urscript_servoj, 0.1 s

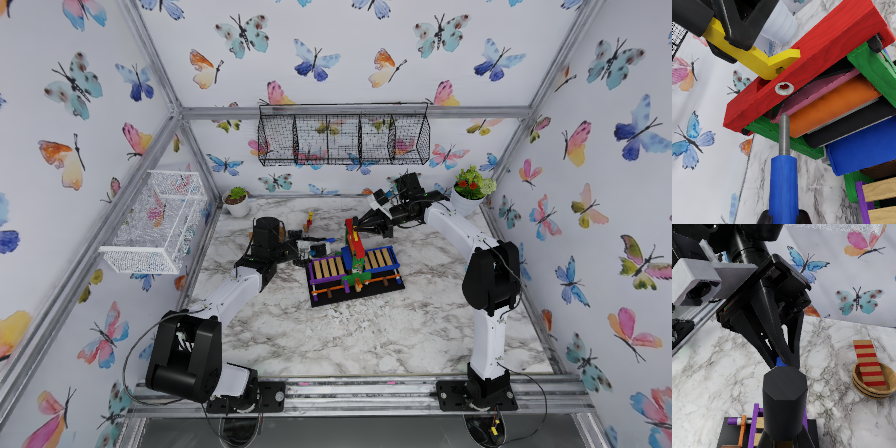R joints 19 121 108 -47 -77 -60, 381 3 254, -21 96 -18, 98 22 2, 9. L joints -14 82 50 6 42 66, 361 105 211, 49 -80 -33, -70 -13 -70, 12. Camera -117 68 881, 63 0 -78, -1 -100 0
servoj([0.3363, 2.1113, 1.8875, -0.8164, -1.3416, -1.0427]) # right
rq_move(230) # right
servoj([-0.2386, 1.4276, 0.8666, 0.1050, 0.7378, 1.1559]) # left
rq_move(223) # left

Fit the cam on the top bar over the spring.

servoj([0.3365, 2.1128, 1.8824, -0.8019, -1.3118, -1.0347]) # right
rq_move(255) # right
rq_move(255) # left
